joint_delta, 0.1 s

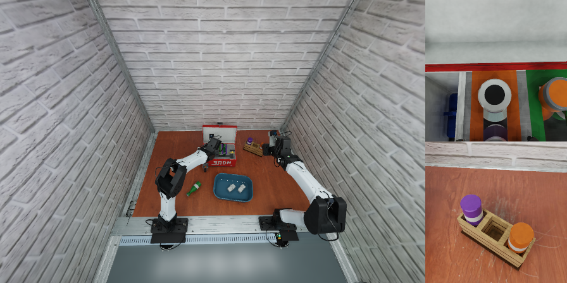R joints 3 73 56 -17 1 0, 397 -286 218, 82 3 -58, 4 -100 0, 47. L joints -35 110 79 -18 -23 -24, 447 61 118, 71 -4 -70, -6 -100 0, 40. Camera -124 69 906, 63 -1 -77, -2 -100 0

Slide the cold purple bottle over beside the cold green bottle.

R500500500500500500501 L499503502495501498460
